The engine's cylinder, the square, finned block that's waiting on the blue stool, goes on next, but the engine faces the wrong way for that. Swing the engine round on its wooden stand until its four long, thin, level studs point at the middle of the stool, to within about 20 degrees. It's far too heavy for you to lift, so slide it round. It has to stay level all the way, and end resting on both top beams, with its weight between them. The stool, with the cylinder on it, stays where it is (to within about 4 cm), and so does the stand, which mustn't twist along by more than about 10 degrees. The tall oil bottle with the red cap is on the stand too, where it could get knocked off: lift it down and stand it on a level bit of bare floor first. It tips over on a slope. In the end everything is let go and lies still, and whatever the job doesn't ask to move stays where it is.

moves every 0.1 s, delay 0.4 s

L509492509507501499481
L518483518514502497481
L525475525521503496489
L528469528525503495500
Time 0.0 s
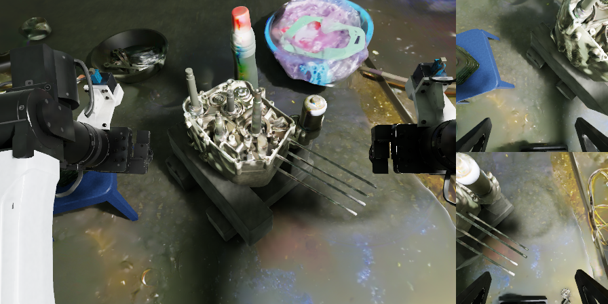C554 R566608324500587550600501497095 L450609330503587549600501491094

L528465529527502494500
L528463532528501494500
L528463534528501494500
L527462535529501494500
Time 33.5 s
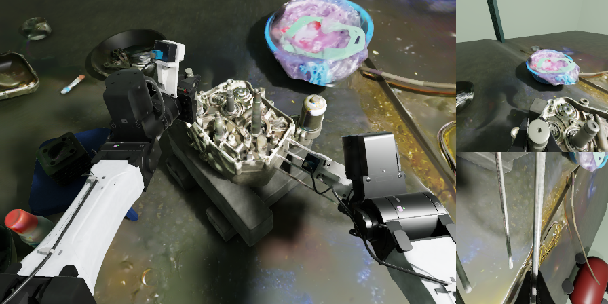C554 R561633328534571562541430558006 L479606376541515590590505458013

R479517475490495508495 L524510510500510501490
R478517474490495509495 L525510510500511501490
R478517473489495510495 L525510510500511501490
R477517473489495510495 L526510511500512501490
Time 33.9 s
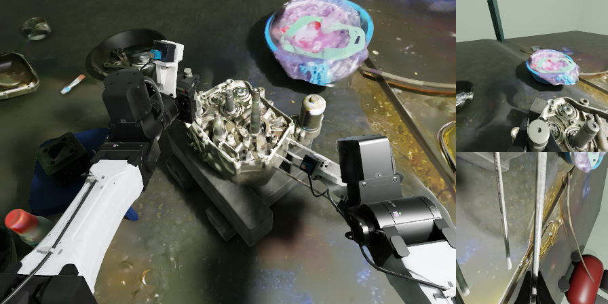C554 R561633328535570562540429557007 L479606377541515590590504458013

R476517472489495511495 L526509511500512501490
R475517471489495511495 L527508510500512501490
R474517470489495512495 L527507510501513500490
R474517470489495513495 L527507510501513500490
R500500500500500500495 L500500500500500500490
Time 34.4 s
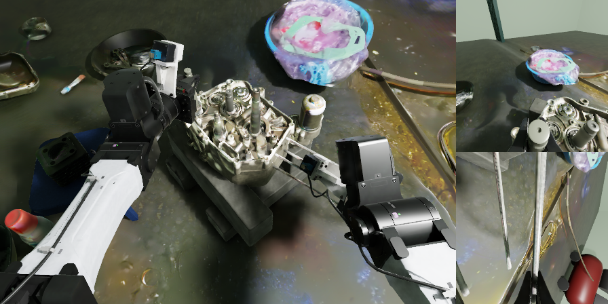C554 R561632328536569563540428557007 L479606377542516589590504457013

R500500500 L500500500
R499501498 L497501497
R497502498 L497501498
R493506494496498502495 L500502499500501500490
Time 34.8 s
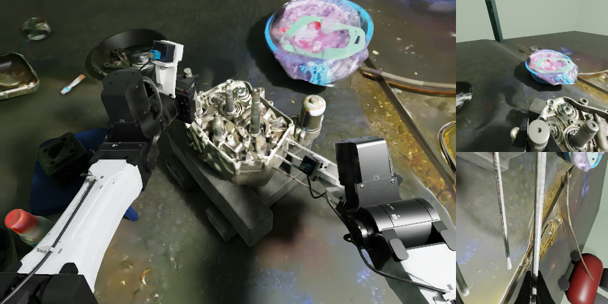C554 R561633328536569562541428557006 L479606376543515589590504456013

R489510489493496504495 L502503500
R485513484491495505495 L505504501500502500490
R481517480488493507495 L507505503500503500490
R477520474485492508495 L510505504500504501490
R472524469483491510495 L513506506501505501490
R472523470483491510495 L513506506501506501490
R472523469483491511495 L513506506501506501490
R471523468483491511495 L514506506501506501490
R470523468483491512495 L514506506501507501490
R470523467483491512495 L514506506501507501490
R469522466483491512495 L515506507501508501490
R468522466483491513495 L515506507501508501490
R468523465483491513495 L515506507501508501490
R467522465483491514495 L515506507501508501490
R466522465483491514495 L516506507501509501490
R466522465483491515495 L516506508500509501490
R466522465483491515495 L516506508500509501490
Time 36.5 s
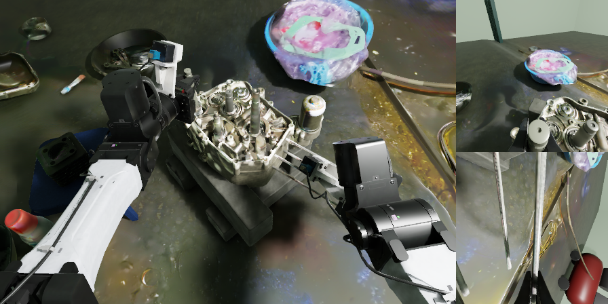C554 R561633328536569562541428556006 L479606376543515589589504455013

R465522465483491516495 L517506508500509501490
R465522464483491516495 L517506508500509501490
R464522464483490516495 L517506509500509501490
R464522464483490517495 L517506509500509501490
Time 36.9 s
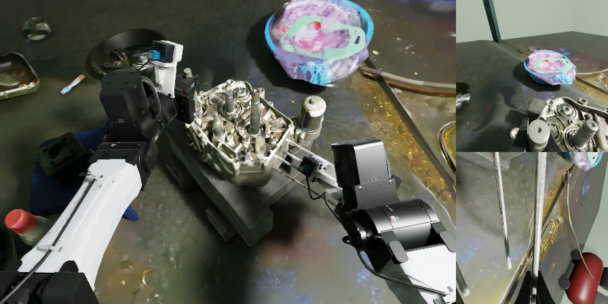C554 R560633327536569562541428556006 L479606376545515588589504454013

R463522464483490517495 L518506509500509501490
R462522464483490518495 L518506509500509501490
R462522463483490518495 L518506509501508501490
R462522463484490519495 L518506510501508501490
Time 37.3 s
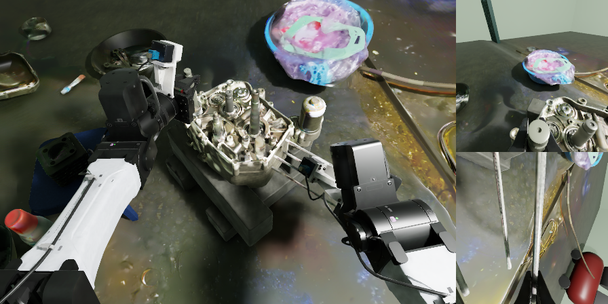C554 R560633327537570562541428556006 L479606376546515588588504453013

R461521463484490519495 L519506510501509501490
R460521463484490519495 L519506510501509501490
R460521463484490520495 L519506510500509501490
R460521463484490520495 L520506510501509501490
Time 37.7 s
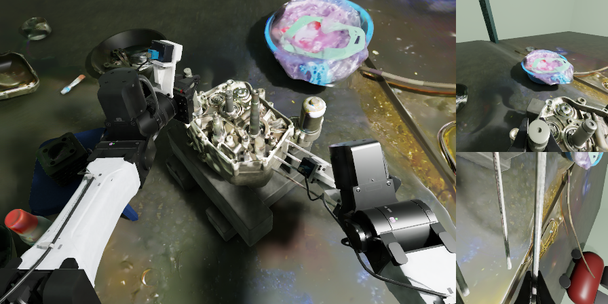C554 R560633326537570562542428556006 L479606376547515587588504452013

R460521464484490520495 L520506511500508501490
R459521464484490521495 L520506511501508501490
R459521464484489521495 L520506511501508501490
R458521464484489521495 L521506511501508501490
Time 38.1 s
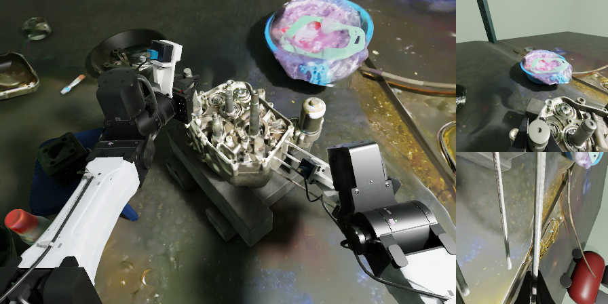C554 R560633325537570561542429556006 L479606376549515586587504450013

R458520463484489521495 L521506512501509501490
R457520463484490522495 L521506512501509501490
R500500500500500500495 L500500500500500500490
R500500500 L500500500
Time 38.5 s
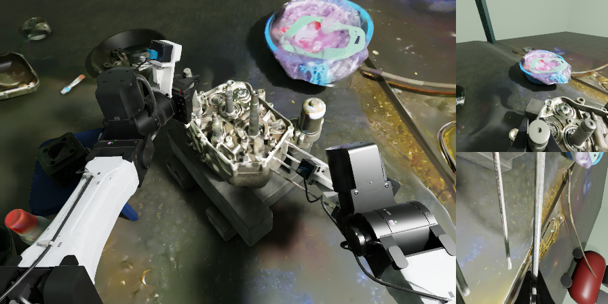C554 R559633325537570561543429555006 L479606376550515586586504449013

R502502502 L497500498
R501503501 L497501498
R498506498498498501495 L502499497501506500490
R495510496497497501495 L507497495503512499490
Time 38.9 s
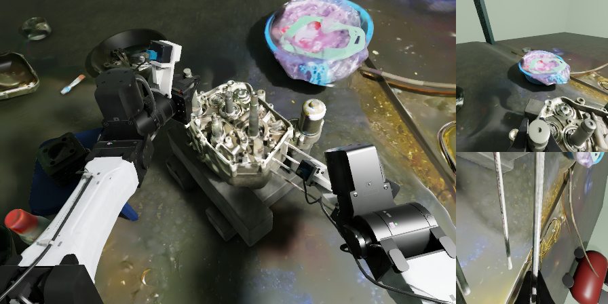C554 R559633324536571561544429555006 L479606376550514585586504449013

R493513493496496500495 L512495494504517499490
R492517490494495500495 L517494492505523499490
R490521488492495500495 L521492491506526499490
R488524485490494501495 L525491490507528499490
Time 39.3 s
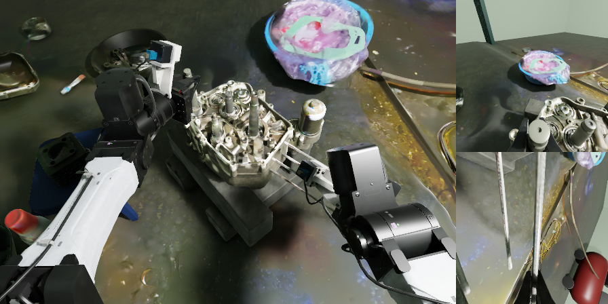C554 R559633324535571561544430556007 L479606376551514585586504448013

R486528482488493501495 L529489489508529499490
R485531479486492501495 L532488488509531499490
R482534477484491501495 L535487488510532500490
R478536475483489502495 L538485487510532500490
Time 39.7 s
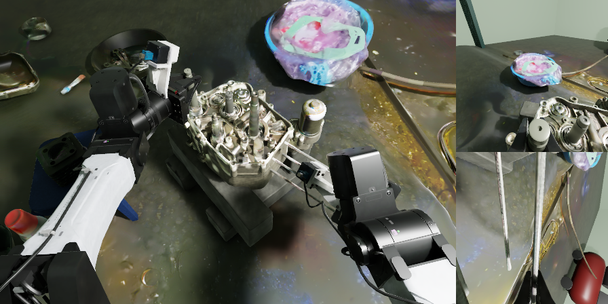C554 R559633324536568564542427554007 L480606376562511578578503438014

R478535475482490503495 L536486488509526500490
R477535474482490504495 L535486489509520500490
R477535474481490505495 L534486490508516501490
R476535473481490506495 L534486491507515501490
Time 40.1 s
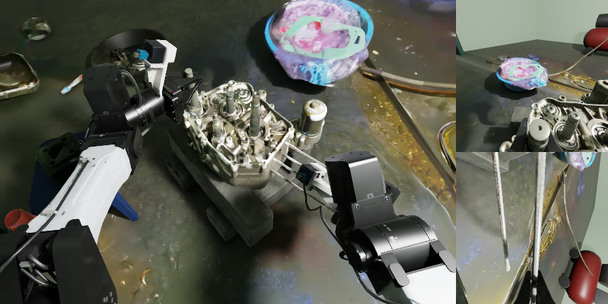C554 R559633324538565566541424551007 L481605375576506565565504424013

R476535473481490507495 L534487491507514501490
R475535473480490507495 L534487491507514501490
R475534472480490508495 L534487492507513501490
R474534472480490508495 L534487492506513501490
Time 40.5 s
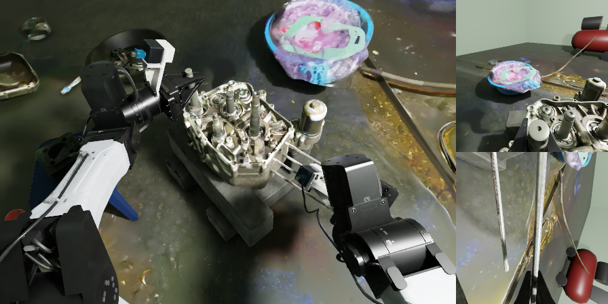C554 R559633324539564566539423550007 L482605375579505561561504421013

R473534471480490509495 L535487492506513501490
R473534471480490509495 L535487492506513501490
R472534470480490510495 L535487493506513501490
R472534469480490510495 L536487493506513501490
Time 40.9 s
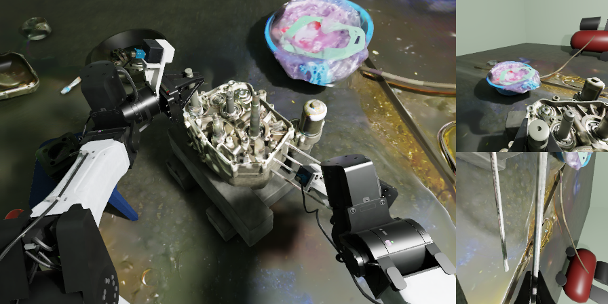C554 R559633324540563566539423550007 L482605375580504560560504420013

R471534469480490510495 L536487493506513501490
R471534469479490511495 L536487494506513501490
R471534469479490511495 L536487494506512501490
R470534469479490512495 L536487494506512501490
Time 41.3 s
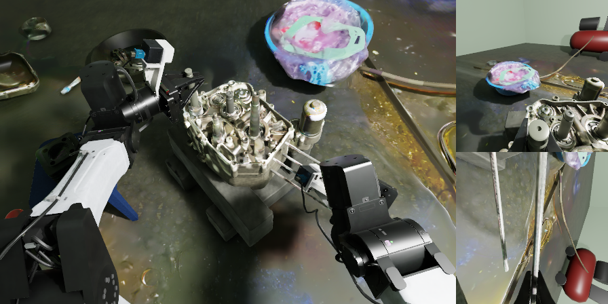C554 R559633324540563566539423550007 L482605375580504559559504420013

R469534468479490512495 L536487494506512501490
R469534468479490513495 L536487495506512502490
R469533468479490513495 L537487495506512502490
R468533467479490514495 L537487495506511501490
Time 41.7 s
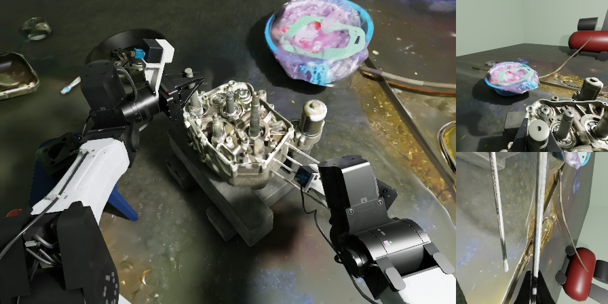C554 R559633324541563566539422550007 L482605374581504558558504419013

R468533467479490514495 L537487496506511501490
R467533467479490514495 L537487496506510501490
R500500500500500500495 L500500500500500500490
R500500500 L500500500
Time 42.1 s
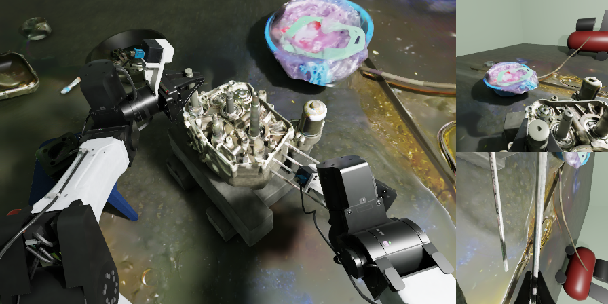C554 R559633324541563566539422549007 L482605374582504557557505418013

R502502502
R501504502 L502500500
R500504502 L502500500
R499503502
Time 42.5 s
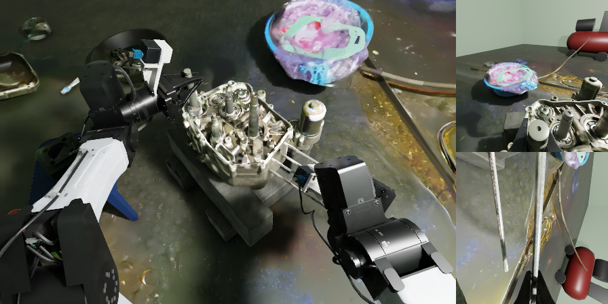C554 R559632324541562566539422549007 L481605374582503557557504418013

R499502502
R499502502
R496506499497497501495 L502498502500493500490
R492510496495496502495 L503496503501487500490
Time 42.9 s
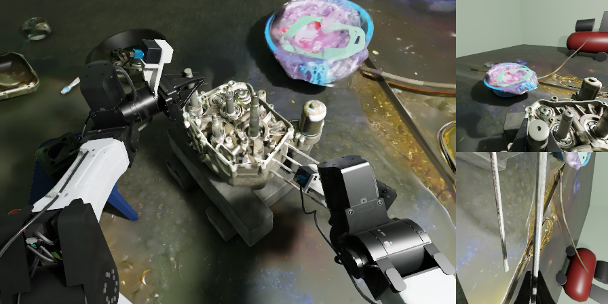C554 R559633324540563566539423550007 L482605374582503557557505418013

R489514493492494502495 L504494505501480499490
R487517490490493503495 L504491507502475499490
R485521487488492504495 L505489507502473499490
R483524484486491504495 L506487508502473499490
R480528481483489505495 L508486508502472499490
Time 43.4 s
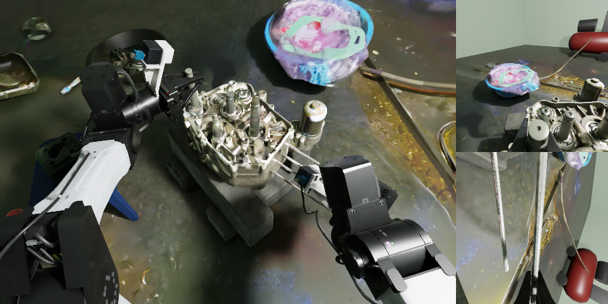C554 R559633324540564566540423550007 L482605375578502562562506422013

R477532478481487506495 L509485507502473498490
R477532478481487506495 L510485506503480498490
R476531478482487506494 L512485504503488498490
R474527480484490508495 L519487507504497499490
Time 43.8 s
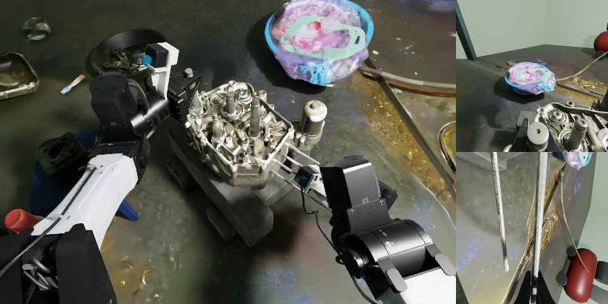C554 R559633324540564566540423550007 L481605376561502579579507439012

R472522481487493510494 L525488511504502499490
R471521481487493510494 L526488512505504499490
R500500500500500500495 L500500500500500500490
R500500500500500500495 L500500500
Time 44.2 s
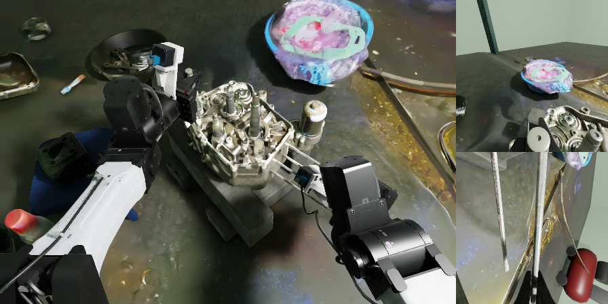C554 R559633324540564566540423550007 L481605378548504587587506451012

R498502499 L498500496
R497502499 L498500496
R497502499 L498500496
R491511492494496502494 L502494498502500500490
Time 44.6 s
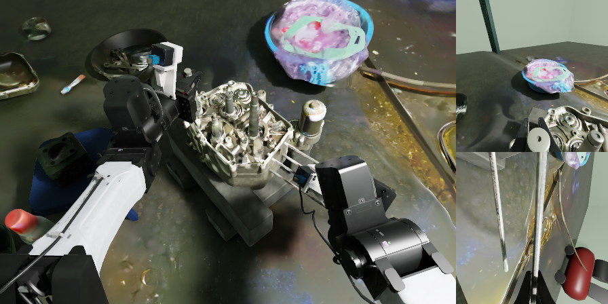C554 R559633324541563566539422550007 L480605378548505588588506452012

R484519486489493504494 L505489499504499499490
R478527480484490506494 L509483500506499499490
R473535473479487508494 L512477501508498498490
R473535473480487508495 L512477502508498498490
R473535473479487508495 L512477502508498498490
R472528477483491510494 L519480509507502499490
R471522480486494511495 L526481514507504499490
R471519481488496512494 L529482517507506499490
R471520481487495513494 L529482517508506499490
R471522481487494514495 L529482515509506499490
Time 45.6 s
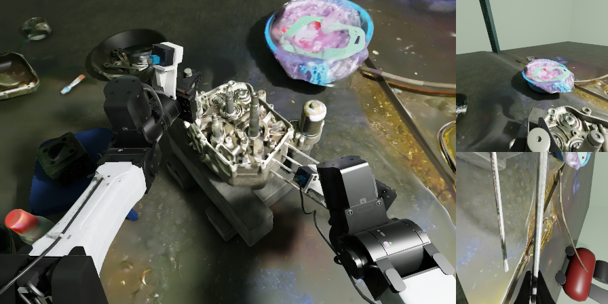C554 R559633324541563566539422550007 L480605378547505588588506453012

R500500500500500500495 L500500500500500500490
R500500500500500500495 L500500500
R499502499 L498500496
R497502499 L498500497
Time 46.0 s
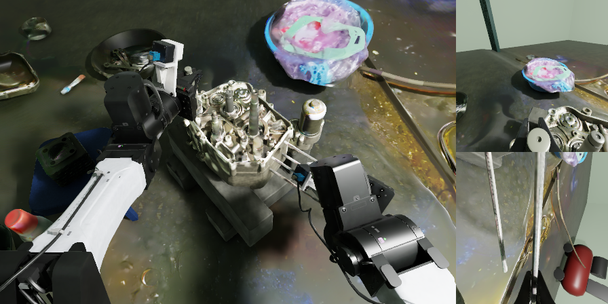C554 R558632323543562565539422548007 L480605379548506588588505452012

R497502499 L498500497
R498501499 L499500498
R498501499 L499500498
R498501499499499500517 L499500498
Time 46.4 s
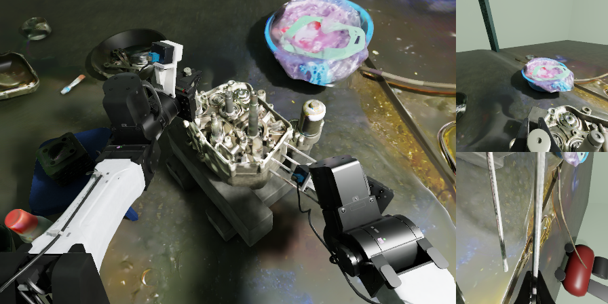C554 R558632323543562565539422548007 L480605378548506588587505452012

R498501499499499500517 L499500498
R498501499500501503514 L499500498
R499507496500505507500 L498500498
R498507496501505507500 L498500498
R499506496501505507500 L498500498
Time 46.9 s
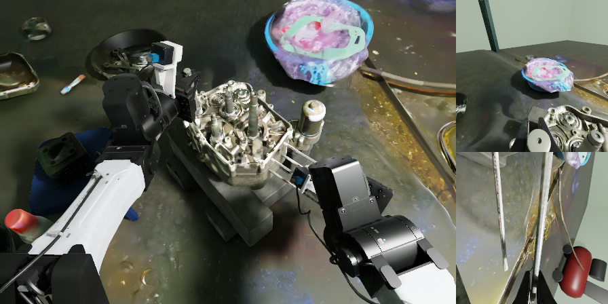C554 R558631324544560567532420551021 L480605378548506587587505452012

R499506496501505507500 L498500498
R499506497500505506500 L498500499
R499506497500504506500 L498500498
R499505498500503504500 L498500498
R499505498500502503500 L498500498
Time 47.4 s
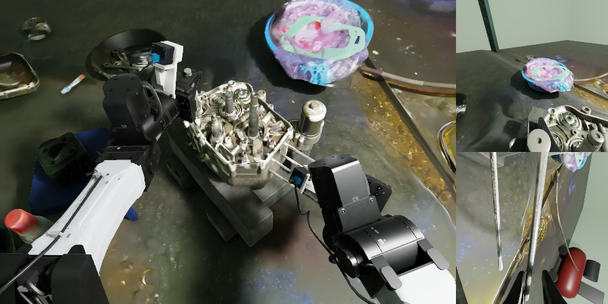C554 R558631324544561567533420551022 L480605378548506587587505452012

R499504499 L498500499
R499504499 L498500498
R499504500 L498500498
R499503500 L498500498
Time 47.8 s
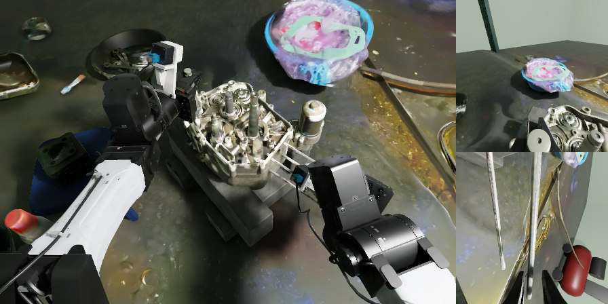C554 R558631323544562566538421548022 L480605378548506587587505452012

R499503500 L498500498
R499503500 L498500499
R499503500 L498500498
R499503500 L498500498
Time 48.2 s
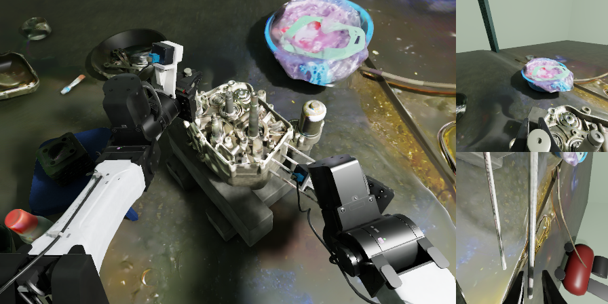C554 R558631323544562565540422548022 L480605378548506587587505452012

R499503499 L498500499
R499503500 L498500499
R499503500 L498500498
R499503500 L498500498
R500502499 L498500498
R499502499 L498500499
R495495493 L498500499
R491487487 L498500499
R488476484500498503500 L498500498
R491467480501499506500 L498500499
R505469493505499512500 L498500499
R515471508509499518500 L498500499
R522472522513499521500 L498500499
R516469533517495522500 L498500499
